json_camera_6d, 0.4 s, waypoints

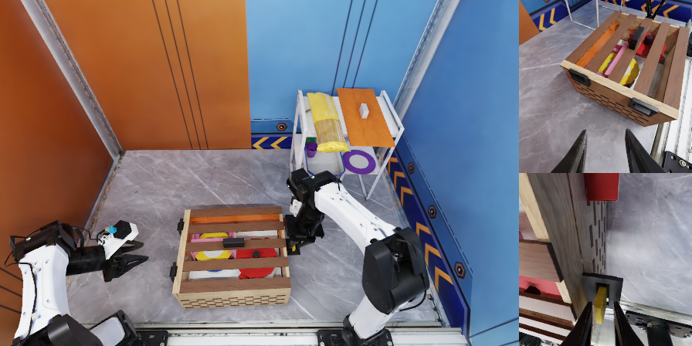R 105 206 814, -20 74 64, 98 11 18, 22. L -312 209 735, 71 6 70, 51 65 -57, 40. Camera 891, -1 -65 -76
{"right": {"position": [0.105, 0.206, 0.814], "rotation": [-0.069, -0.664, 0.745, 0.977, 0.105, 0.185], "gripper": 0.022}, "left": {"position": [-0.312, 0.209, 0.735], "rotation": [0.495, -0.757, -0.427, 0.506, 0.650, -0.567], "gripper": 0.040}}

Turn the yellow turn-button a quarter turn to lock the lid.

{"right": {"position": [0.101, 0.204, 0.816], "rotation": [-0.073, -0.675, 0.734, 0.976, 0.104, 0.193], "gripper": 0.021}, "left": {"position": [-0.312, 0.209, 0.735], "rotation": [0.493, -0.757, -0.429, 0.506, 0.650, -0.567], "gripper": 0.040}}
